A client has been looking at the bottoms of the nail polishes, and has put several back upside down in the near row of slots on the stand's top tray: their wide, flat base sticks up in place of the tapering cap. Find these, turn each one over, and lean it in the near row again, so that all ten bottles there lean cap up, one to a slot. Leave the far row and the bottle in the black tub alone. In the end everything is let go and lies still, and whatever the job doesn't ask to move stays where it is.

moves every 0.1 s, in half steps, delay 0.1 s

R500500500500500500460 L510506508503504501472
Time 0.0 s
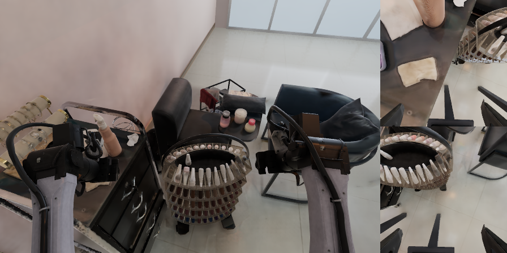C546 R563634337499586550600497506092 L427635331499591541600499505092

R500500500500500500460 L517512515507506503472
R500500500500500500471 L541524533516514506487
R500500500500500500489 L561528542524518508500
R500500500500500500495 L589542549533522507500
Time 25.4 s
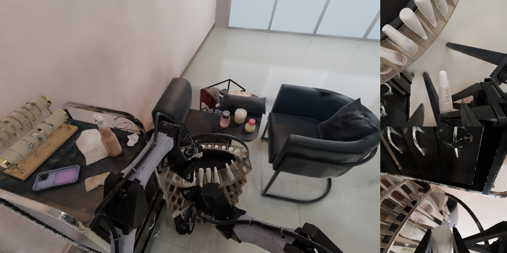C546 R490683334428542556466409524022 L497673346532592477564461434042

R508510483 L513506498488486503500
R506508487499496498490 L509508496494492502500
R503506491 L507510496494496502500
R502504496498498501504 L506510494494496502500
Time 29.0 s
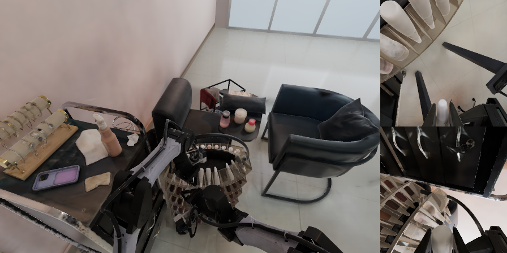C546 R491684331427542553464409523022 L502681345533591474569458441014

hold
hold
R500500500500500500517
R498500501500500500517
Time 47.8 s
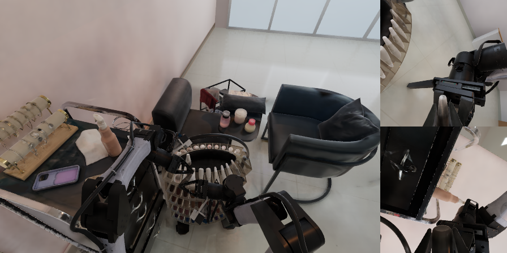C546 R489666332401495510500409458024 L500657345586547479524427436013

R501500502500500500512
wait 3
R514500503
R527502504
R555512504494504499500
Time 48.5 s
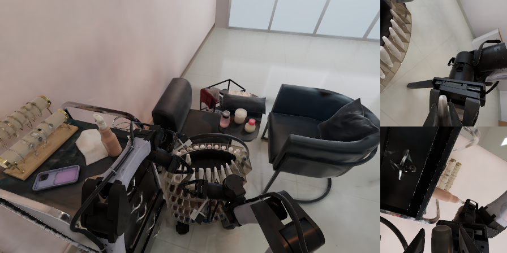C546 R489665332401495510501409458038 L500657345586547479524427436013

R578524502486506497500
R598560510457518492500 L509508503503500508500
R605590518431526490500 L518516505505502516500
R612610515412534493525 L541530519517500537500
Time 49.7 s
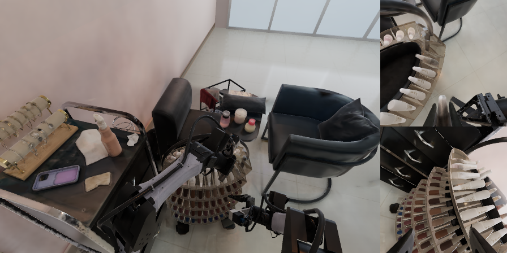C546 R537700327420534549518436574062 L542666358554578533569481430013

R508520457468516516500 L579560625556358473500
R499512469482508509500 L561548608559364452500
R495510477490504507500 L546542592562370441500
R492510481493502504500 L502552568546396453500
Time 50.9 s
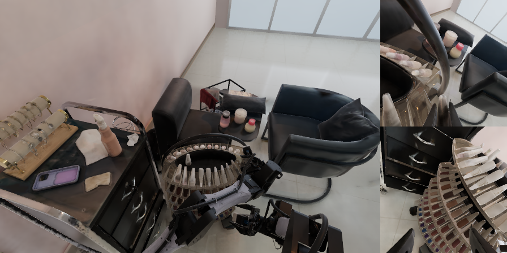C546 R539703321422537550531452582062 L565683378510537593593464504013

L473528520505484504500
L476524518504486502500
L483514511501490502500
L492498505
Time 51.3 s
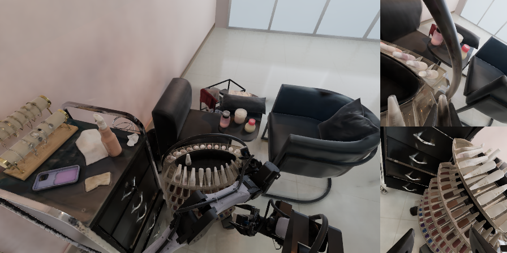C546 R539703320422537550531452582062 L562687380504536593594466509013

L500492500
L502496499
hold
hold
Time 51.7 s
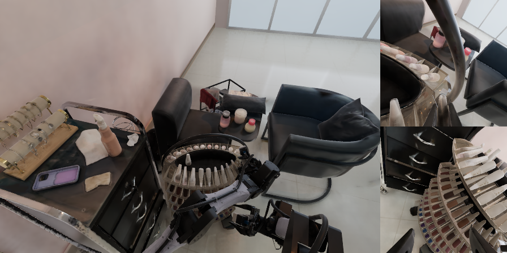C546 R539703320422537550531452582062 L562686381503534594593465510013

L501504497
L502504499
L502504499
L503504498
L503504498
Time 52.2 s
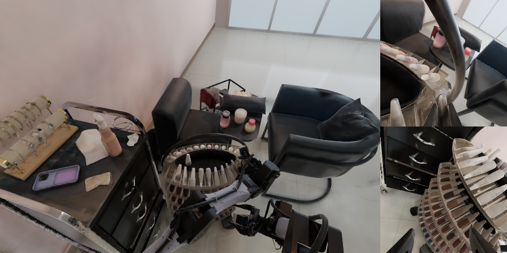C546 R539703320422537550531452582062 L562686381503535594593465510013

hold
L503502498
L500510500
L498516504498500501500
L493528507498498504500
L490538511
L488536515498496504500
L487530516
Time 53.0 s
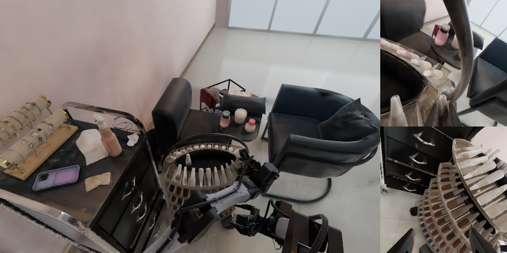C546 R539703320422537550531452582062 L561689381501536593594467511013

L490530514498498504500
L490530511
L495526508
L498524504
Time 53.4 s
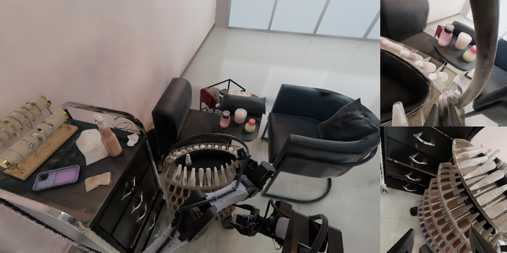C546 R539703320422537550531452582062 L559692384499536593594468514013

L501520502
L503520501
L500520500497502502514
L502520499497502502509
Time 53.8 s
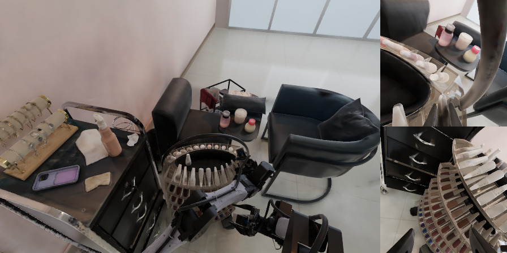C546 R539703320422537550531452582062 L559693384499536593594467514015

L502518499
L501510502
hold
hold
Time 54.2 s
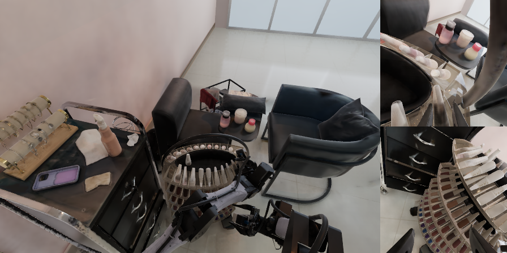C546 R539703320422537550531452582062 L559695384499537593594468513022

hold
L500488493
L502478484
L491446475499504503500
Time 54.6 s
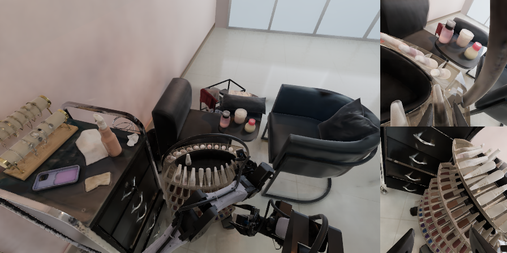C546 R539703320422537550531452582062 L559695384499538593594469513022

L478414469
L440374477490514511500
L412342490483524521500
R495502503498498494500 L388332497474536526521
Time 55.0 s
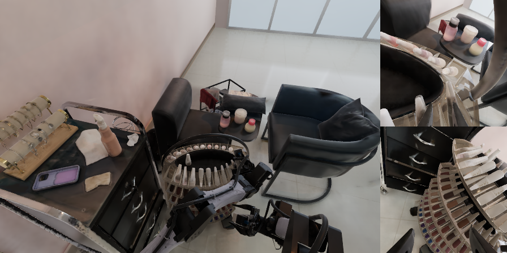C546 R539703320422537550531452582062 L553691380499544590597478512021

R488504508496496491500 L366342506469540530521
R481502522490498478500 L356378491468544531510
R475500538485502467500 L361410474466548529500
R466480565484524465500 L367430450467550526500
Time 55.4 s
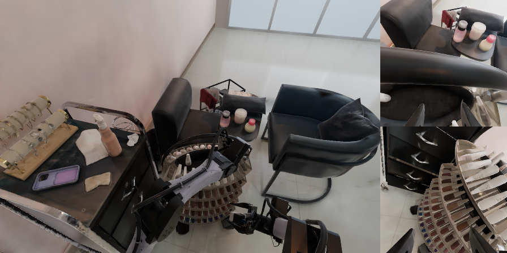C546 R536702321422541547524451583062 L529668382504560580600494500042

R463462593484546465500 L368434440471550521500
R462448611479576485500 L369434428475550514500
R465444623476602504500 L371434419478548510500
R470442627475622528500 L377440406482548505500
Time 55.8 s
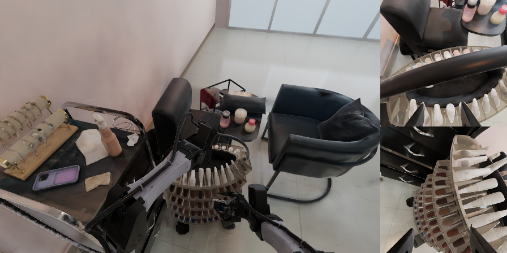C546 R524696332434553553525449583063 L504660374510575565598504481042

R474436629479632545500 L383444397485548503500
R478438624486636562500 L394452385490548499500
R480434620492636572500 L405454380495548496500
R484436611502630580500 L428462387499544496500
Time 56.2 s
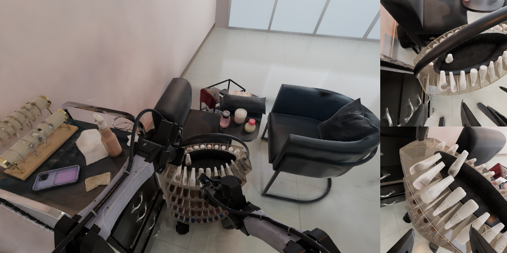C546 R512688348457550576572468562063 L481651360518582554594502465042

R486436602512626585500 L448470398504540495500
R498468578513600563500 L473484422504534495500
R509498558508578542500 L487494439502526496500
R519508540505552523500 L499500462501520497500
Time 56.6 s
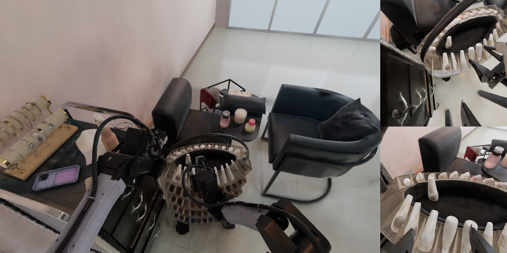C546 R506683362485541590598497517063 L471646347528581551588500452042

R516500532506534513500 L503504472501514497500
R508484523510522508500 L503504479502510499500
R504478521510516505500 L501504480502506499500
R503480519508512502500 L500502481
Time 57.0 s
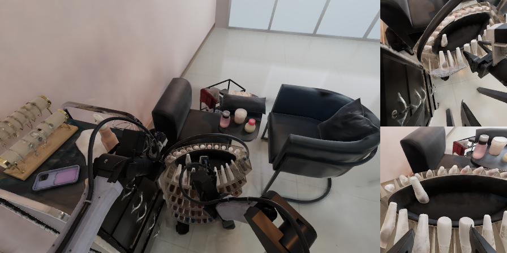C546 R509687364496542591600503503063 L471646345531581550585500447042

R500480519508510502500 L500502481
R499480517510510501500 L500498486
R499480517509510499500 L500498493
R499486513506508498500
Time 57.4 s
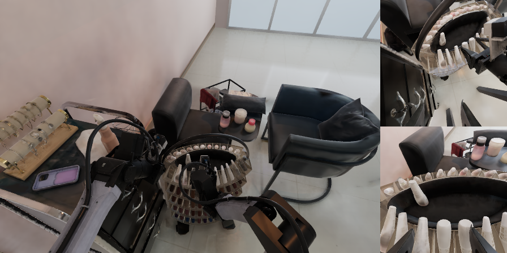C546 R509686366498540592600504501063 L471646343532581549584500446042

R497490507504504499500
R498498501
hold
hold
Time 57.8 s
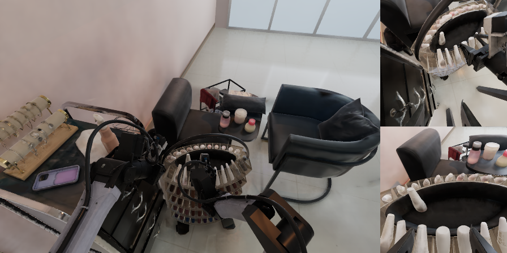C546 R509684367501538593600504498063 L471646342532581549584500446042

hold
R495506503499500498468
R494510509499500498468
R494518509496500498485
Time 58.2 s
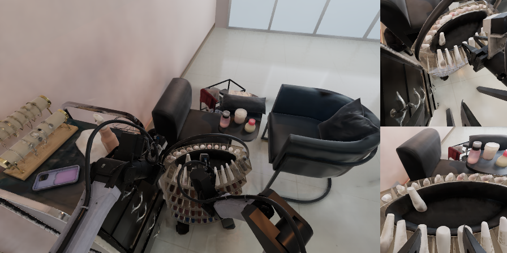C546 R509685367501538593600503498039 L471646342532581549584500446042

R496522505495500496500
R499528503494500494500
R499532503492500495500
R501534504492500495500
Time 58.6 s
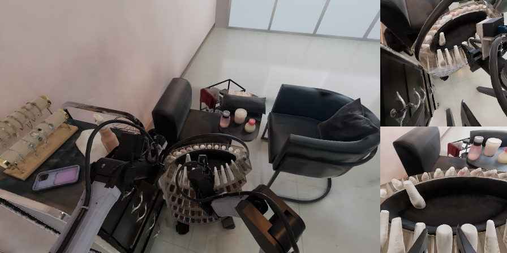C546 R508689368502541591600501498031 L471646342532581549584500446042

R500532507492502495500
R500528507495502496500
R503524508495502496500
R503514505
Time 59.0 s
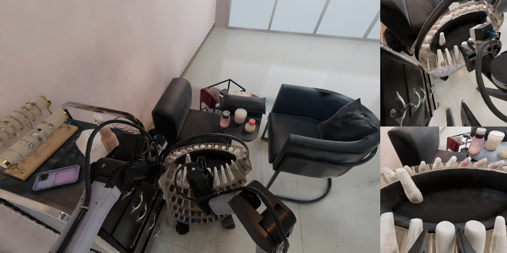C546 R508695369503544590600498497031 L471646342532581549584500446042

R503504505
R503498505
R504500502
R505500504
R504500502
R506500501
R506502501
R503502501
R503500501
R502500499500500500484
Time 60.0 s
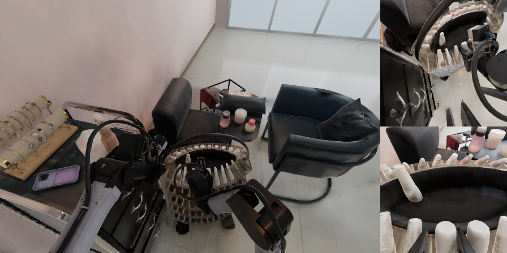C546 R508696369504545589600497497031 L471646342532581549584500446042

R500500500500500500484
R500500500500500500492
R500500500500500500493
R500500500500500500493
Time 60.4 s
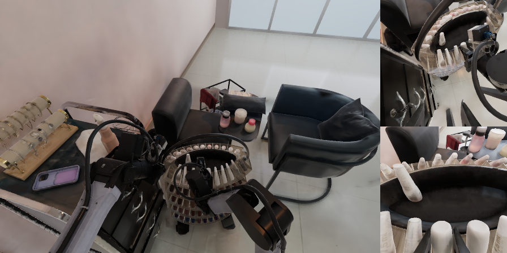C546 R508696369504545589600497497023 L471646342532581549584500446042

R500500500500500500493
R500490500501500502490
R498482501505500504490
R498456504510500508490
R498430504515500512490
R484394498523488509490
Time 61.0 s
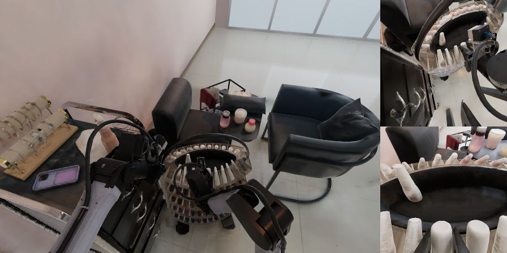C546 R508695369504544590600497497022 L471646342532581549584500446042

R475372490527476504490
R456404476526448474490
R440446463523424444490
R429498446521408415490
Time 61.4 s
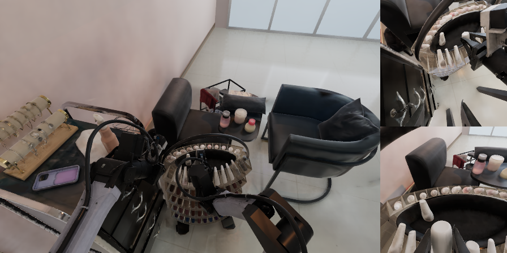C546 R504677369493531595600498508022 L471646342532581549584500446042

R421520437525400403490
R418518429535396403504
R416514423543394405500
R421512415554394407490 L504510502494502499500
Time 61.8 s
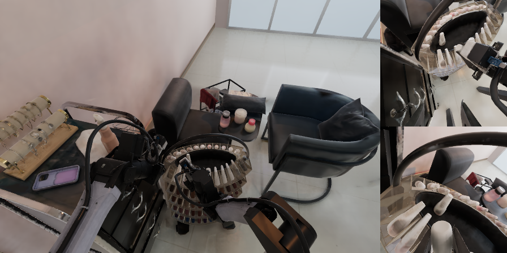C546 R495681362466531589577455545022 L471646342532581549584500446042

R424506409563394414490 L508518505490506499500
R429506403572394420490 L520544506473512496500
R435504397577396424504 L532566508460520493500
R442502392584398431500 L545584511445528486500
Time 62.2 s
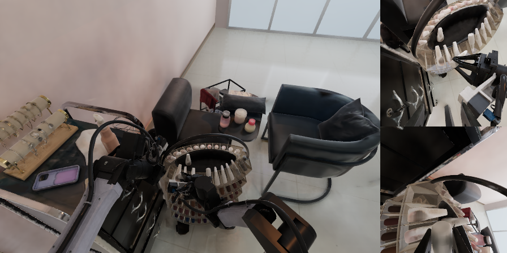C546 R486684352438529573524418552022 L471651342533585542583495445042

R447500389588400438490 L558586512439532476500
R457496397583412451490 L559578509442530469500
R464494404577422461490 L559566507447526466500
R475492421560440475504 L548536507465518468500
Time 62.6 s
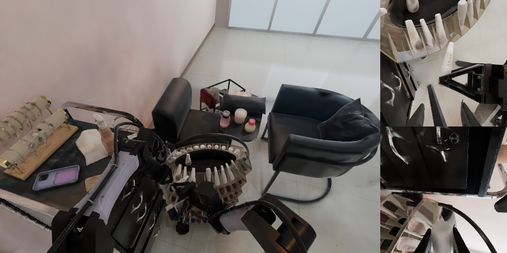C546 R481686340419527552480404519022 L477669343542591504575467443042

R482494435544454483500 L540516510477514472500
R490496452527468490490 L529498508490508480500
R494496461516478495490 L520490509497506485500
R495496467511484498504 L514490507498504489500
